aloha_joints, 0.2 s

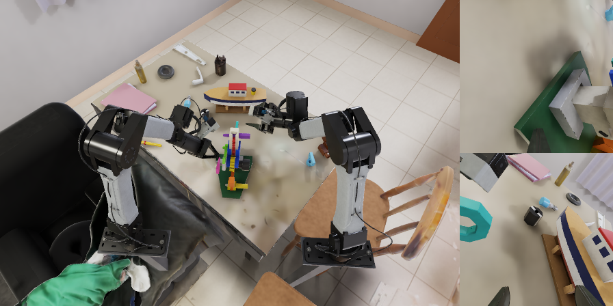R joints 17 123 66 30 -47 -52, 453 -38 84, 35 88 -31, 85 -16 50, 56. L joints -17 111 56 -15 47 4, 315 81 24, 0 -77 -64, -50 -56 66, 0. Camera -189 0 857, 53 3 -85, 5 -100 -1
[-0.305, 1.942, 0.978, -0.253, 0.820, 0.063, 0.00, 0.303, 2.146, 1.148, 0.519, -0.829, -0.915, 0.61]

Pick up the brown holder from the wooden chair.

[-0.311, 1.958, 0.976, -0.268, 0.787, 0.058, 0.00, 0.313, 2.108, 1.200, 0.433, -0.727, -0.734, 0.62]
